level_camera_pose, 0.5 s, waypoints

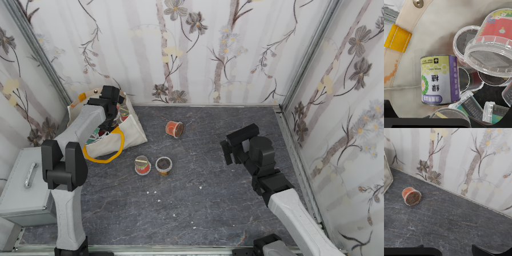R 167 671 457, -27 33 90, 91 -22 36, 74. L -414 760 611, -58 69 44, 76 65 -2, 53. Camera 895, 1 78 62, 100 -2 0
R542668364473533590591478536074 L396690403442569544576565498053

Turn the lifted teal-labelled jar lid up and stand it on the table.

R522673360442507581564442550074 L412655404454555570583555510012
